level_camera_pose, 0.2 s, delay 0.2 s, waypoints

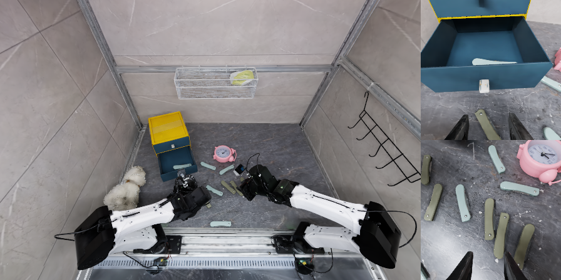R 138 758 358, -48 76 45, 70 2 71, 34. L -133 750 371, -27 47 84, 96 3 29, 41. Camera 875, -1 76 65, 100 1 0
R535689340452576545570502571034 L467687343473547584596503529041

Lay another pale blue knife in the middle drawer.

R569683331475581552590500543033 L466686343470543585594502533041
